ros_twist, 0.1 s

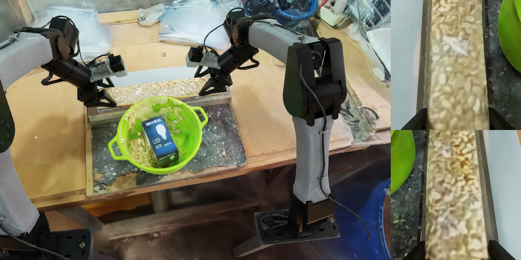R 418 -101 77, -7 67 -74, 100 7 -3, 65. L 387 159 88, 3 -55 -83, -99 -11 4, 63. Camera -95 0 736, 47 -9 -88, -10 -99 5

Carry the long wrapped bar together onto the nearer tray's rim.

right_twist: {linear: {x: 0.000, y: 0.000, z: 0.000}, angular: {x: -0.04, y: 0.00, z: -0.01}}
right_gripper: {position: 0.048}
left_twist: {linear: {x: 0.000, y: 0.000, z: 0.000}, angular: {x: 0.00, y: 0.00, z: 0.00}}
left_gripper: {position: 0.048}
